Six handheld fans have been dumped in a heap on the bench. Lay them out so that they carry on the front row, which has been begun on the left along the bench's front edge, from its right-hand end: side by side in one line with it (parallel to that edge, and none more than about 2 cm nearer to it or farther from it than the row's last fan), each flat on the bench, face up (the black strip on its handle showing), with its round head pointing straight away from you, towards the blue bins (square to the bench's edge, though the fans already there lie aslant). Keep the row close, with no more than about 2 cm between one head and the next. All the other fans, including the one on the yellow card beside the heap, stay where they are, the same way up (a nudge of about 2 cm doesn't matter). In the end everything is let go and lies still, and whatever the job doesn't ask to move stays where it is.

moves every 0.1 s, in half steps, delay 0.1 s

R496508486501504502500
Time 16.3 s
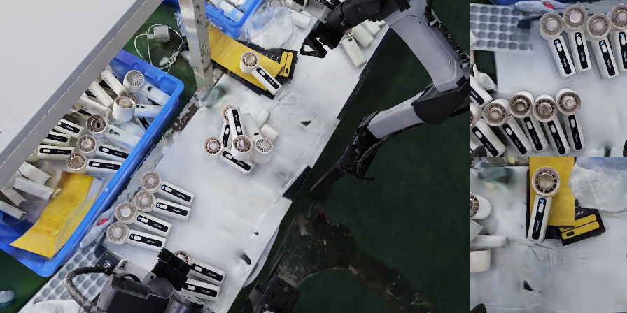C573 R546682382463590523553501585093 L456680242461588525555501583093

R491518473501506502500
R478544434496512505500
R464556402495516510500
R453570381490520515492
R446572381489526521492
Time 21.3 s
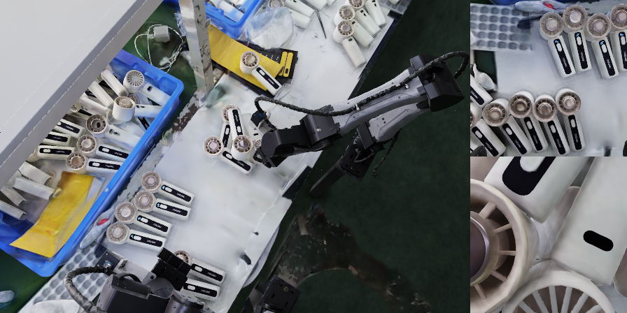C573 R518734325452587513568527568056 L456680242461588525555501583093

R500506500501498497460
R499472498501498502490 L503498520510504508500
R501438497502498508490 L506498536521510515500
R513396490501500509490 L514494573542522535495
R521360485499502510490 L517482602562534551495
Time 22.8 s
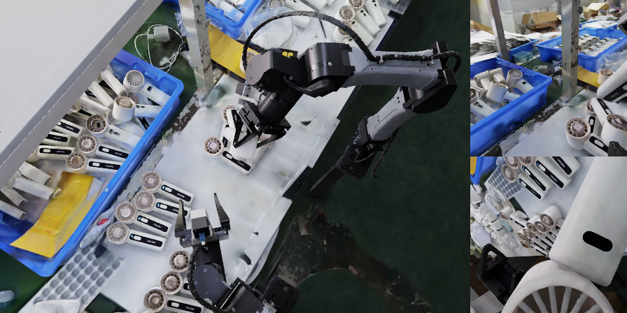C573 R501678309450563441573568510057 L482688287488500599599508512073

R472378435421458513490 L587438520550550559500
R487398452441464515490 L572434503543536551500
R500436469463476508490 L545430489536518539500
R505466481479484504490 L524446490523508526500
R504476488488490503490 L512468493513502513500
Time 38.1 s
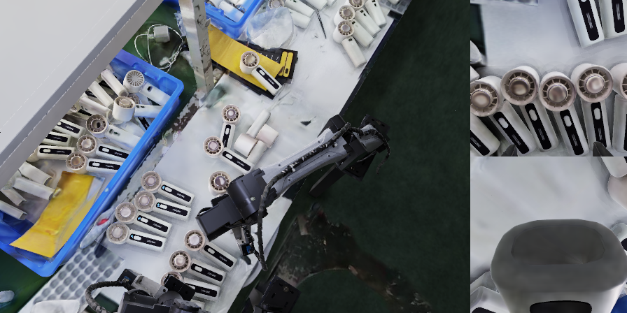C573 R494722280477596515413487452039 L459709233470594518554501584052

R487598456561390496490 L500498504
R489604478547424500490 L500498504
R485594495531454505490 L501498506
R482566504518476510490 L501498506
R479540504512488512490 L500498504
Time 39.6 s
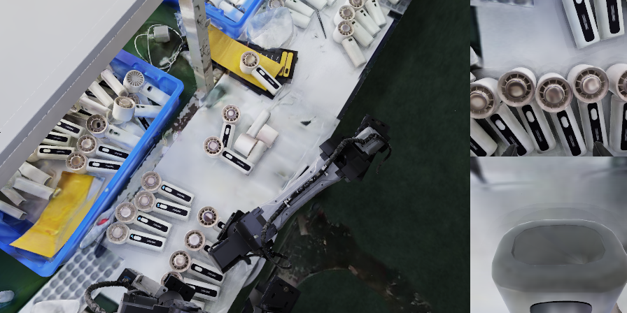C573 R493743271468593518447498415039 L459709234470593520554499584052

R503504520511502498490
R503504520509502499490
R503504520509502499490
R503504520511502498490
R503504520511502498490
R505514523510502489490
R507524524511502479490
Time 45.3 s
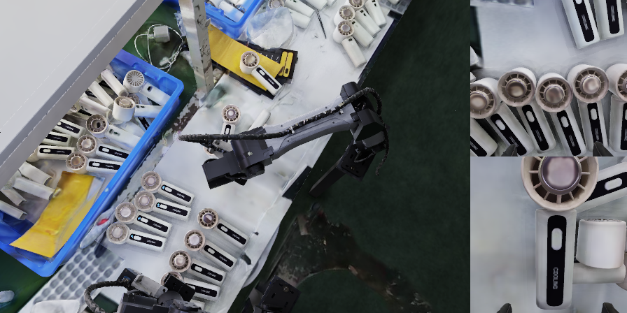C573 R501724315489595530551480584060 L459709234470593520554499584052

R503494510
R502494508
R503494510
R502502522508504505500
R502508534511504507500
R500530531505504509494
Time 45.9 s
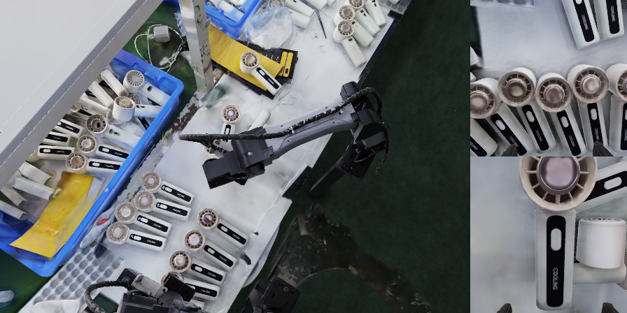C573 R502725316489595531552479583060 L459709234470593520554499584052

R494544520498502508494
R486560516497500507495
R482570513
R481566511
R481560511
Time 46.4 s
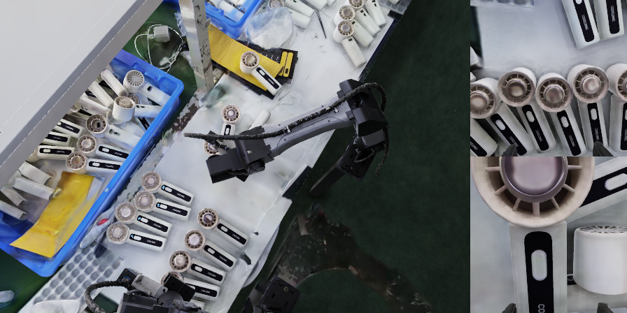C573 R501737320488595530555482582054 L459709234470593520554499584052

R486546511
R489540509
R490526499500496500500
R490518492499494498500
R494516494
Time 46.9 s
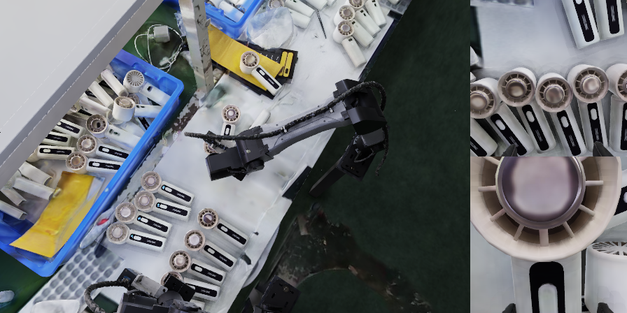C573 R499739321485595528555485582054 L459709234470593520554499584052

R495516496
R496516498
R496516498
R495514499
R495516499
R495514499
R495514499
R495514499
R495514499
R496514498
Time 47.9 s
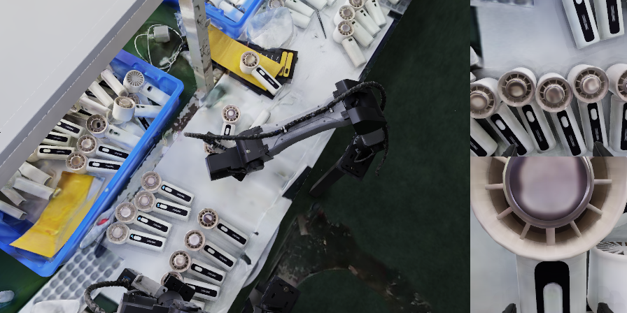C573 R499740320485595528554484583054 L459709234470593520554499584052

R497514499
R497508499
hold
hold
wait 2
R497502499501500502460
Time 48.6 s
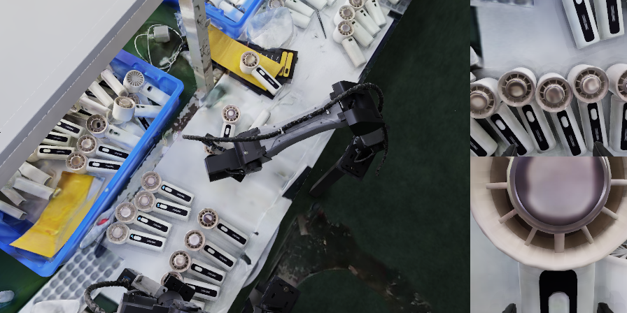C573 R499741320486595528553484583046 L459709234470593520554499584052

R500502500501500502460
R500500500500500500475
R500500500500500500475
R500500500501500502475
R500468507505500504490
R498438515509502506490
R502408499508502509490
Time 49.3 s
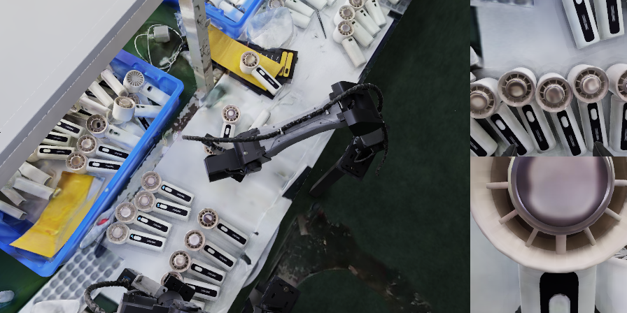C573 R499740320486595528553483583038 L459709234470593520554499584052

R506384482507502512490
R515430437504500518490
R527480395501502525490
R536530370498502524490
R530560369496506524490
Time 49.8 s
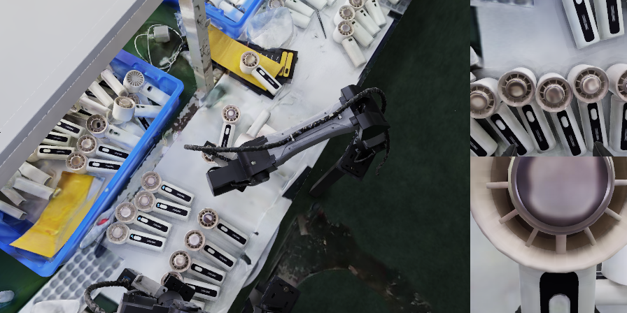C573 R503736302478594527549486586038 L459709234470593520554499584052

R511550395494512525490
R500544418494514525490
R495530449496516521490
R496516470498514520490
R494502487498512513490
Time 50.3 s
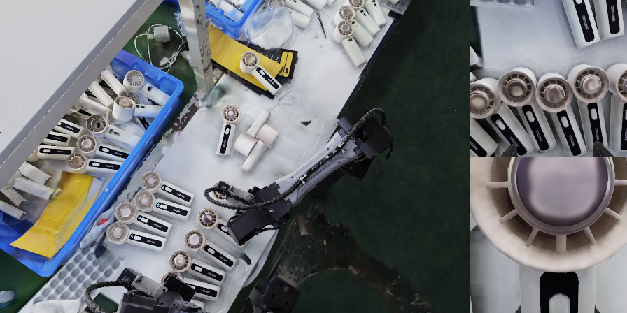C573 R505744287472593523552494585038 L459709234470593520554499584052

R500498496496508505490
hold
hold
R503496501
R501496502
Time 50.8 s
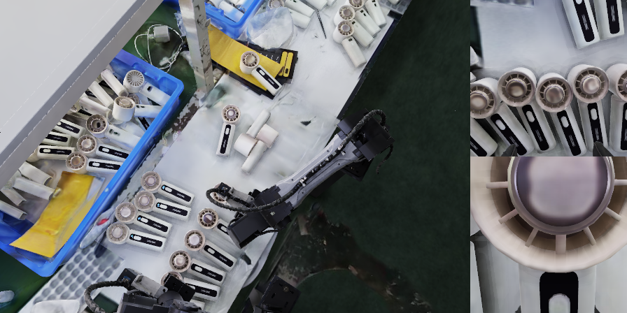C573 R505744286471593522554496584038 L459709234470593520554499584052

R501496502
R499496503
R501496502
R500496504
R501496502
R500496504
R501496502
R499496503
R501496502
R491498496502504508490
R484502489505504511490
R480512486505504511490
R479516485503504510490
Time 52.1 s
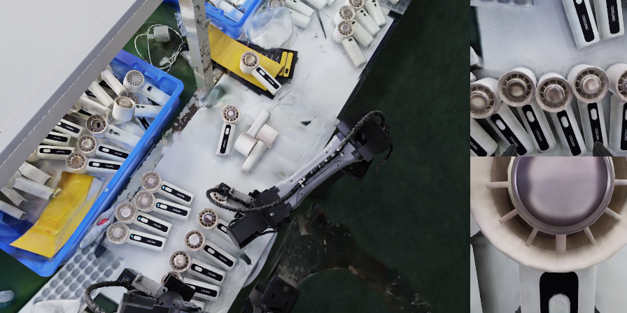C573 R504746285471593523555496584038 L459709234470593520554499584052

R485514490503502510490
R490508499502502508490
R491498501501502506490
R494494501
R497494502502502503522
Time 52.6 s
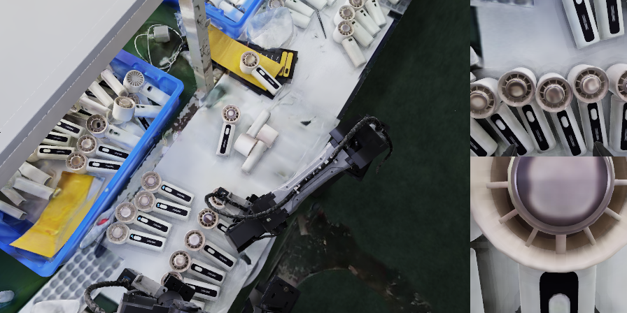C573 R503749284471593523555497584040 L459709234470593520554499584052

R497494502502502503522
R497494502502502503518
R498494504
R498494504
R498496504
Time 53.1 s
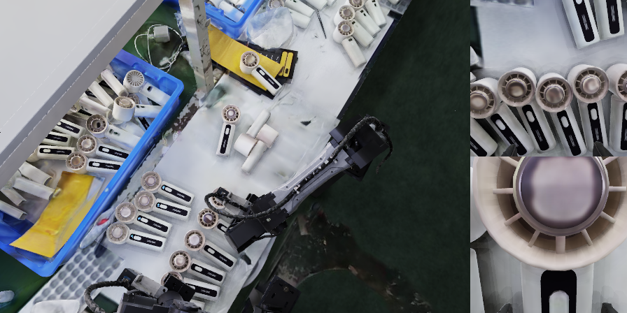C573 R503749284471593523555497584059 L459709234470593520554499584052

R503468501
R507440496499502505500
R514400496
R522368498499500503500
R533346524500484493500
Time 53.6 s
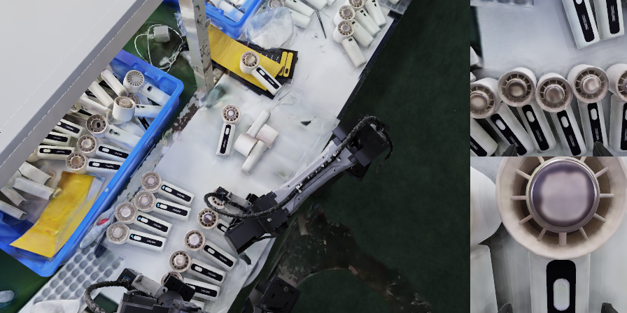C573 R502741282470593522555498583059 L459709234470593520554499584052

R544342553503468482500
R562394598504438467500
R568442627502414457500
R574490649496394455500
R576512644488380461500
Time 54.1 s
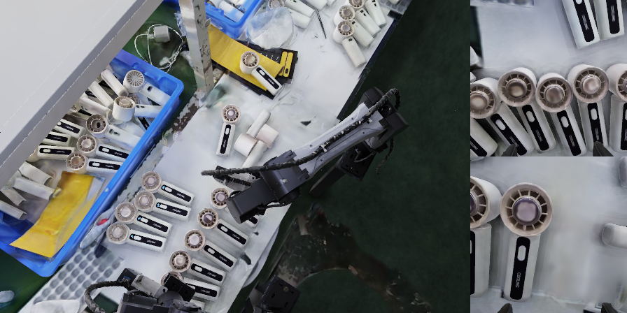C573 R509721301478597513528494596059 L459709234470593520554499584052

R574518630478374476500
R564512618468372494500
R556506611464376515500
R550504610463380532500
R549506608470386551500
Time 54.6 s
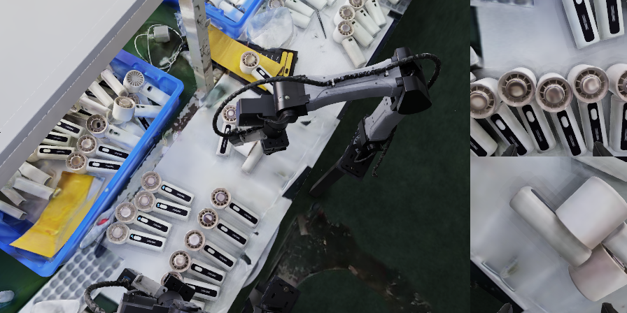C573 R523725334489599488469508595059 L459709234470593520554499584052

R544504607475392567500
R537504599491400581500
R528502596502406592500
R509516565509418584500
R488528538512430574500
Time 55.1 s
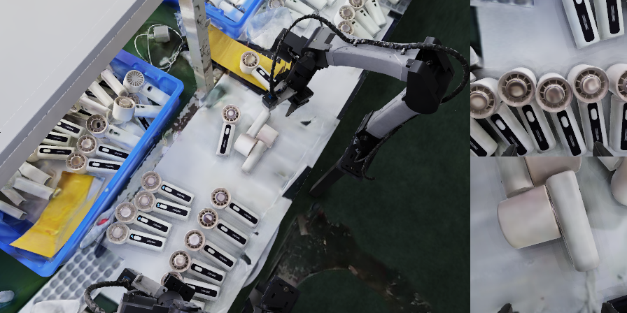C573 R534731363461587471429491570059 L459709234470593520554499584052

R475532501510448550500
R474534481506466529500
R476508480501480521500
R478486483495488519500
R486484481492490517500
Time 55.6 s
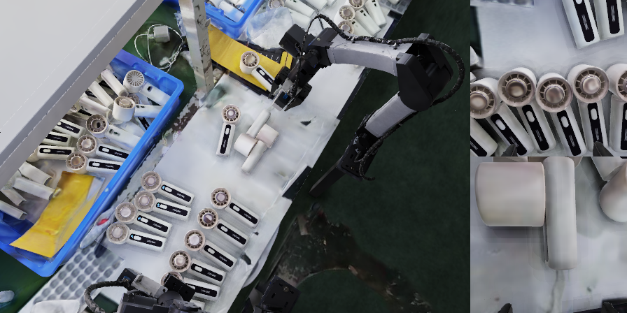C573 R530735364454583470421476556059 L459709234470593520554499584052

R490486480491492512500
R493488481492494510500
R496490482491494508500
R496490482491494508500
R496490482491494508500
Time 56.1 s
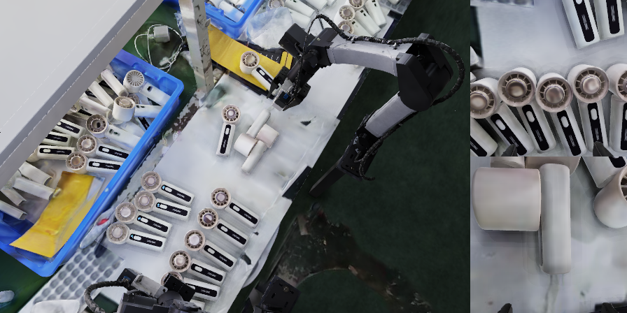C573 R530735364452582469420474555059 L459709234470593520554499584052

R496490482491494508500
R496492482490496506500
R496492482490496506500
R496492482491496505500
R497492483491496505500
R497492483491496505500
R497492483491496505500
R497492483490496506500
R489502470476494496500
R481514458463492485500
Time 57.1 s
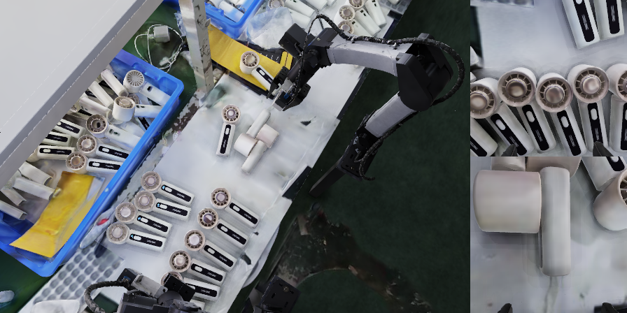C573 R529734363452581467420475555059 L459709234470593520554499584052

R473544460463492471500
R473566463469496460500
R479570461479500469500
R485566464488502479500
R494544471494504490500
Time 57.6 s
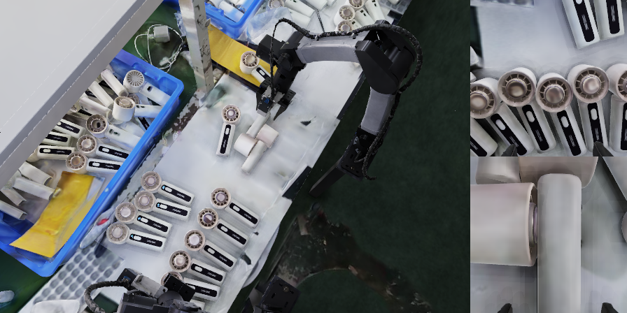C573 R522747358469582453415498553059 L459709234470593520554499584052

R498532478495504496500
R499518491498504497500
R499508503501504497500
R501506502
R503504498
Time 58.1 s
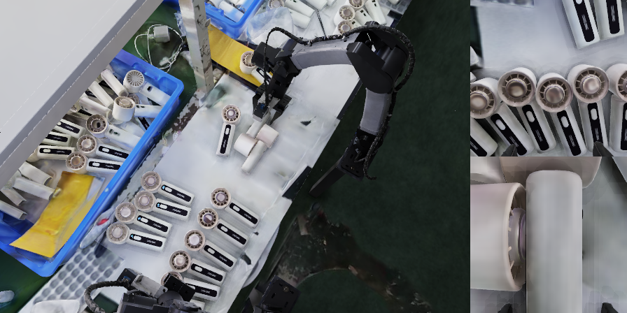C573 R521750358468583455416497553059 L459709234470593520554499584052

R502502496
R504502495
R504502495
R504502495
R504502495
R503502493
R503502493
R502500496
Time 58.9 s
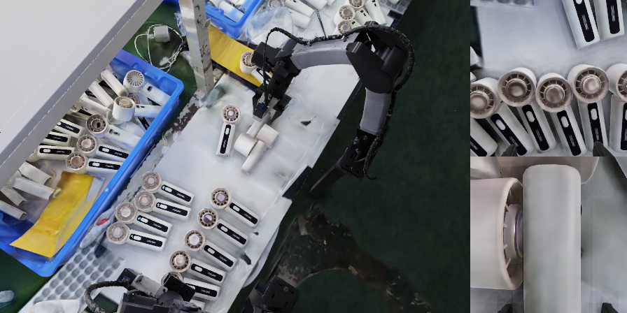C573 R521750358468583455416497554059 L459709234470593520554499584052

R502500496
R503500493
R503500493
R502498496497502499460
R504498495497502499460
R501500495497502499472
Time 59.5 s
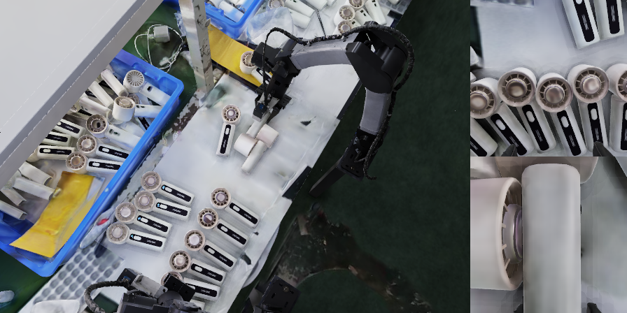C573 R521750358468583455416498554029 L459709234470593520554499584052

R501498495497500499484
R501498495497500499484
R502500496497500499484
R501464486492502502490 L510496524509494499500
R500430477487502506490 L520490549519486500500
R496388467484504505490 L546486603540470492505
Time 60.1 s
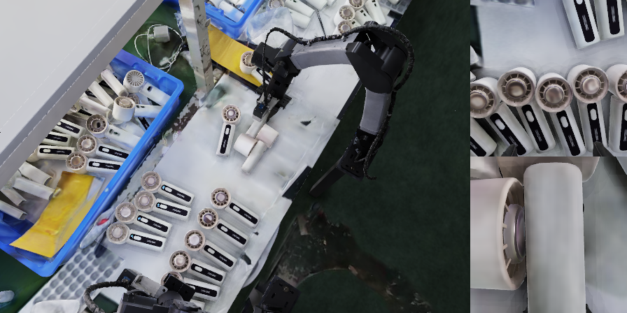C573 R521749358469583454416500555029 L459708235470593521553498585052

R492352460484506505490 L568486643558456484505
R476340418470522493490 L589486673571442464508
R468346374453536480490 L595484683577432446505
R455384326432554457490 L593490684571426429507
R443412303419568439490 L594496682566422416500
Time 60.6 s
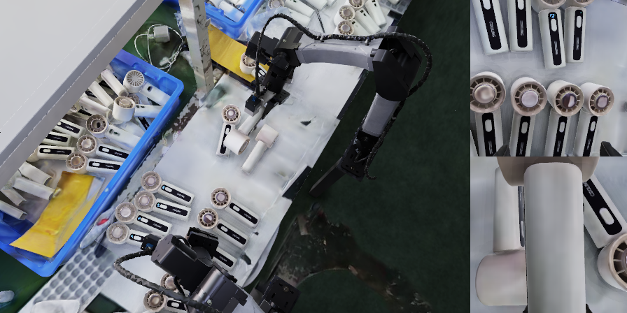C573 R514726344469581449424511564029 L478705268479585548529459586064

R442422304416576427490 L578490659554428416505
R440420312418578419490 L564480637547434423500
R445424344427570423490 L540474597535448441500
R452428368437560431490 L525472569527460456500
R464440407450544448490 L508480537517474473500
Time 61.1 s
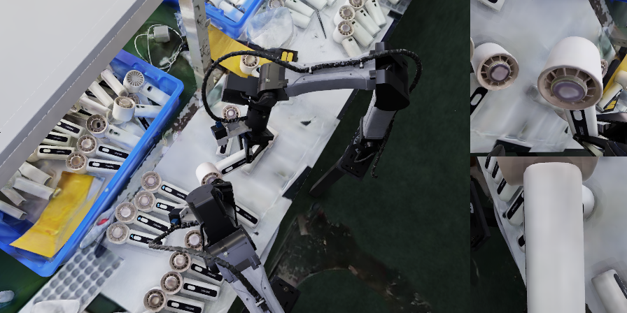C573 R505717308481569430477566572029 L491705292495578563476438575068

R472446435462532465490 L500490516510484485500
R477468470478522483490 L500494507506492494500
R481486493491514494490 L500496504503496498500
R485488498495508503490 L503496505
R486486497497502507490 L502496503
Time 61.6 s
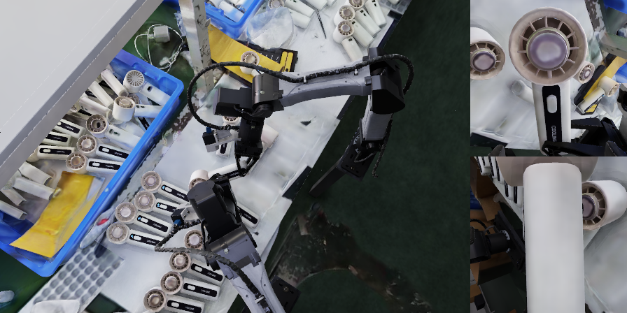C573 R503716305482567428500573568029 L491704293495577564470438572068

R486484497496500509490 L500496504
R486484497496498512490 L500496504
R485482495496498512490 L502496503
R487482494497498514490 L502496503
R487482494497498514490 L502496503
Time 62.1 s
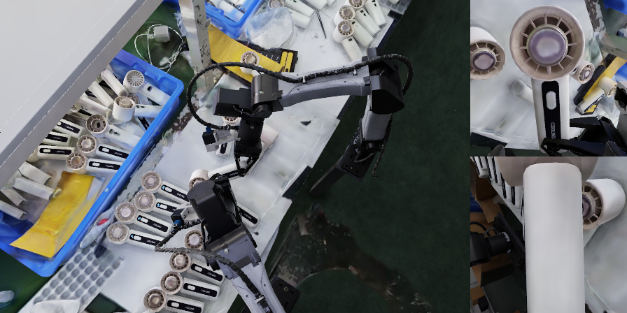C573 R503716305482567428502573568029 L491704293495577564469438572068

R488482496497496514490 L502496503
R488482496497496514490 L502496503
R488482496497496514490 L502498503
R487482494497496514490
R488482496497496514490
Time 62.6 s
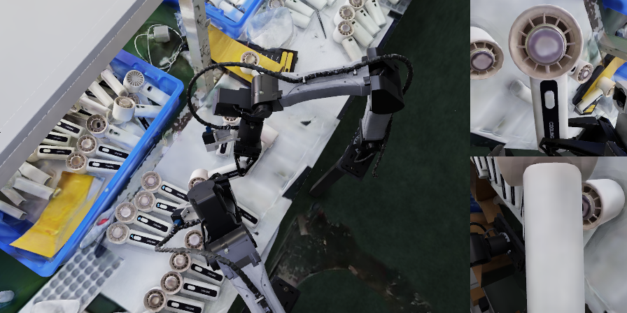C573 R503716305482567428502573568029 L490704293494576565469437571068

R488482496497496514490
R488482496497496514490
R488482496497496514490 L501518513501502495500
R487482494497496514490 L498538524503502489500
R488482496497496514490 L501562544503504486500
R490482495496496512490 L503580559502506485500
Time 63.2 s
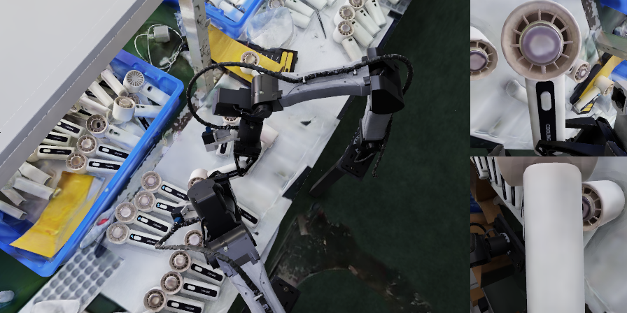C573 R502716305482567428501573568029 L490710297498576565467438571068

R492484495497496511490 L497572560502502492500
R492484495497496511490 L490558557503498501500
R492484495497496511490 L487536543505496504500
R492484495497496511490 L486524532505496504500
R492484495497496511490 L489512516
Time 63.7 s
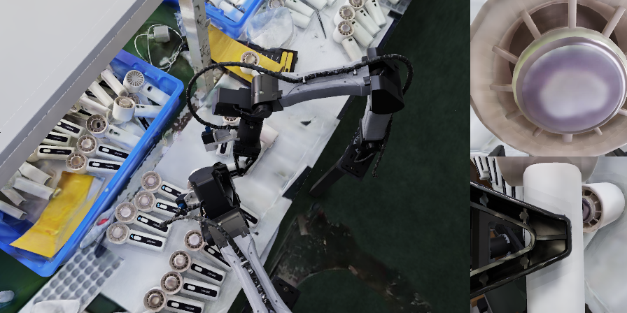C573 R502716305481567428500573568029 L490719306500575566467437571068

R492484495497496511490 L492504510502500499500
R495484496496496509490 L495506503499500498460
R497486495497498507490 L497508502499500498460
R498486497496498505490 L498508501499500498463
R500486496 L498506504500500500474
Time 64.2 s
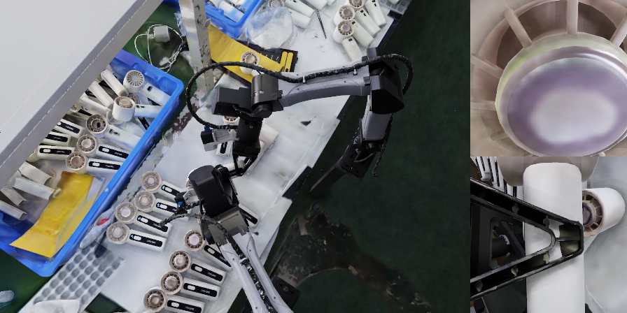C573 R501716305480567428498573568029 L490719306500575567467437570039

R500488496 L497506502500500500474
R500488496 L497506502500500500474
R500486496496498505529 L495506503
R500486496496498505529 L495506503
R500488496497500502521 L495506503
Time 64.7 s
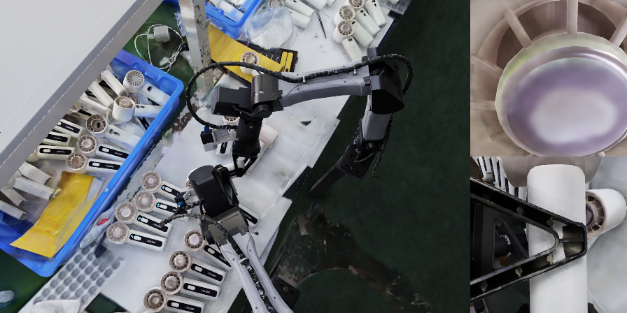C573 R501715304479565427495574567057 L490719306500575567467437570039

R504496500 L495504503
R507498500 L497504502
R508500502 L497504502
R514474512500500500500 L497504502
R520446525496498505500 L495504503
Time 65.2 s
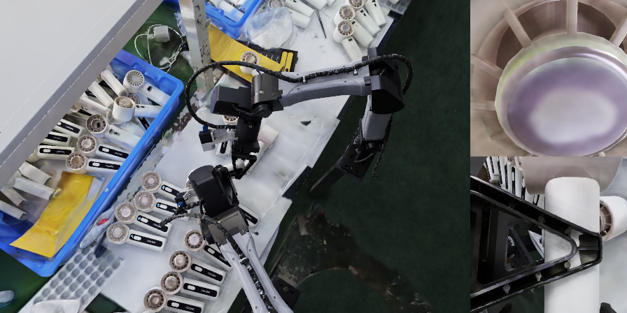C573 R500713304479564426493575566057 L490719306500575567467437570039

R536428560501496509500 L496502505
R550418594505494511500 L498504504
R581454626528480527500 L504506500490506506490
R610506639551464537500 L511504498485512514490
R624558635572448545500 L528516492464532526490
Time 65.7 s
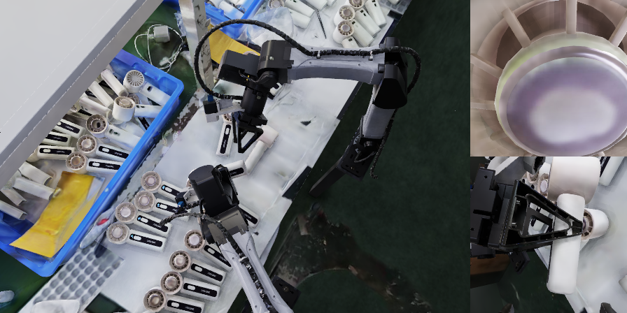C573 R504701323468564430475565571057 L491721306501577564468440573039

R622586632586436553500 L542520488453548538490
R620594628591428550500 L550530482439566546490
R619592631595424545500 L552544466430576550490
R609580621585428532500 L546548456427578549490
R602570606578432520500 L539546448429578548490
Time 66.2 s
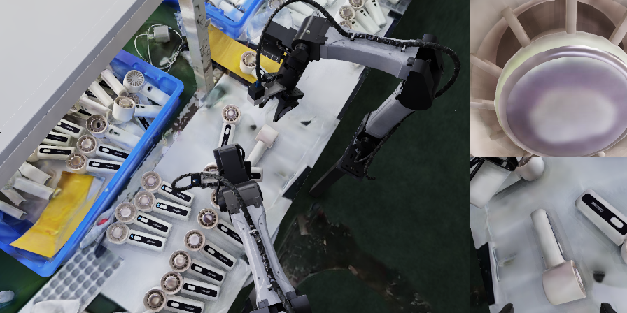C573 R526714351462583459431504572057 L505728305500595532518468593039

R582558574558446507500 L527534448439570542490
R571550551543460497500 L517524455447562537490
R552536520522476489500 L503512463461546528490
R543526502506488482500 L494506471470534523490
R535522493497496480500 L489504478481520514490
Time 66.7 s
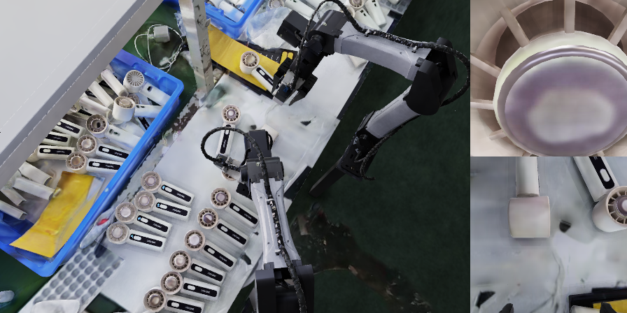C573 R532718360463588470418484555057 L511733301492599511550494586039

R534522491495500480500 L489506486488510507490
R533520492495502480500 L490504487490504503490
R533520492495504480500 L490504487491502505490
R534520494495504480500 L490504487490502503490
R533520492495504480500 L493502488490502503490
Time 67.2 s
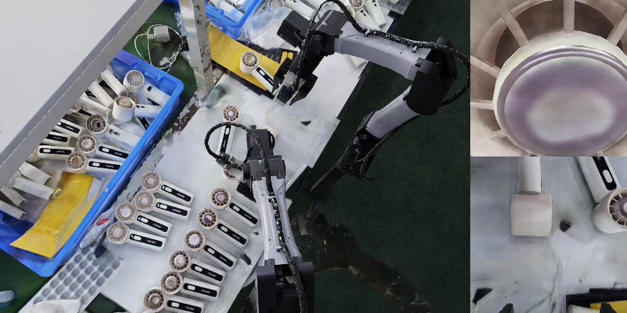C573 R532718360463588470417483553057 L511733301491599509553497585039

R533520492495504480500 L492502486490502503490
R533520492495506480500 L493502488491502505490
R533520492493506481500 L491500489493502504490
R533520492493506481500 L491500489493502504490
R533520492493506481500 L491500489491502505490
R533520492493506481500 L493500488491502505490
R533520492493506481500 L493500488491502505490
R531520493493504481500 L491500489491502505490
